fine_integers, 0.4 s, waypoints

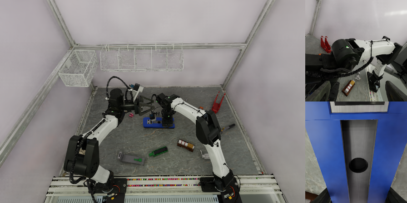R 365 -31 50, 0 7 -100, 100 2 1, 72. L 326 59 310, 3 -100 0, -87 -3 50, 85. Camera -118 54 881, 63 0 -78, -1 -100 -1
36545,-3114,4970,-21687,-22060,-840,7222,32600,5901,31007,14338,-7955,8391,8455

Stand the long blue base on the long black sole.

36325,-4507,4024,-22375,-22332,63,3201,32600,5901,31006,14338,-7955,8391,8582
